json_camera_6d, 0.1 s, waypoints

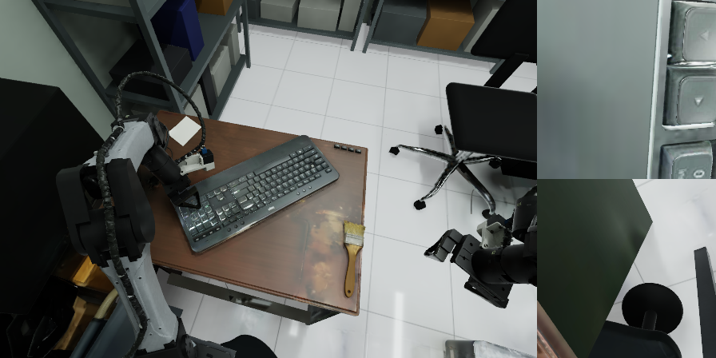R 365 181 555, -12 35 93, 75 64 -14, 93. L -212 44 753, 34 59 73, 51 54 -67, 93. Camera 705, 0 -50 -87
{"right": {"position": [0.365, 0.181, 0.555], "rotation": [0.645, -0.682, 0.346, 0.755, 0.640, -0.144], "gripper": 0.093}, "left": {"position": [-0.212, 0.044, 0.753], "rotation": [0.791, -0.600, 0.121, 0.511, 0.537, -0.671], "gripper": 0.093}}

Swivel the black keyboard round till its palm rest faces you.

{"right": {"position": [0.365, 0.181, 0.555], "rotation": [0.652, -0.681, 0.334, 0.750, 0.645, -0.150], "gripper": 0.093}, "left": {"position": [-0.198, 0.077, 0.736], "rotation": [0.782, -0.589, 0.203, 0.531, 0.459, -0.713], "gripper": 0.092}}
